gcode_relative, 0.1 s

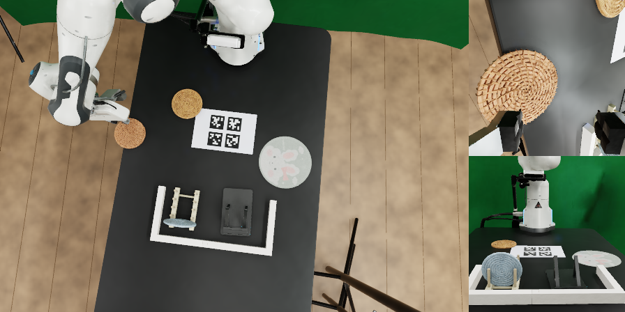R 292 -362 89, 19 57 -80, 13 79 60, 50. Camera 582 24 1242, -17 -1 -99, -5 100 0

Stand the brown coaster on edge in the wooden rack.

G91 G1 X-2.4 Y-6.5 Z-2.8 A3.8 B-0.8 C-0.8 S50.1
